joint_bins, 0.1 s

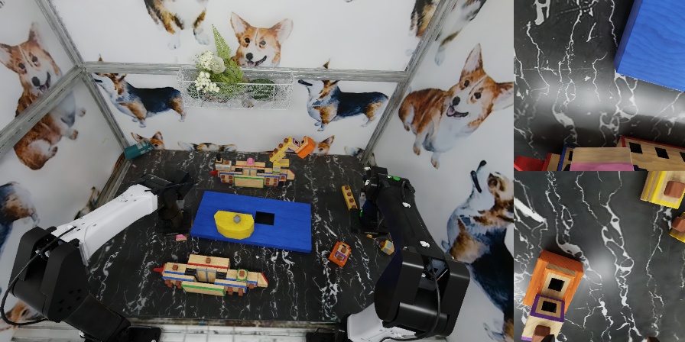R joints -14 92 78 -74 7 -2, 281 -393 137, -1 -14 -99, -17 -98 13, 53. L joints -22 97 75 -67 0 -32, 279 188 105, 2 -1 -100, 18 -98 1, 31. Camera -49 -51 803, 65 0 -76, 2 -100 2

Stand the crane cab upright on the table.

123 142 135 131 139 90 147 119 127 127 127 127 155 0
